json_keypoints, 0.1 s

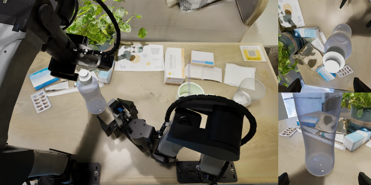R 200 97 89, 71 68 -19, 69 -72 3, 92. L 255 164 276, 28 -7 -96, -93 22 -28, 73. Camera -81 3 723, 48 -1 -88, -2 -100 1
{"right": {"points": [115.2, 15.8, 111.5, 161.7, 137.4, 87.4, 239.3, 56.9, 90.5]}, "left": {"points": [221.6, 171.9, 390.6, 211.3, 173.6, 262.4, 298.1, 153.6, 288.8]}}

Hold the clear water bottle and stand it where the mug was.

{"right": {"points": [113.7, 21.4, 122.6, 158.2, 145.7, 110.2, 238.0, 65.8, 110.0]}, "left": {"points": [219.2, 172.1, 392.1, 206.2, 176.3, 264.2, 292.5, 153.5, 288.1]}}
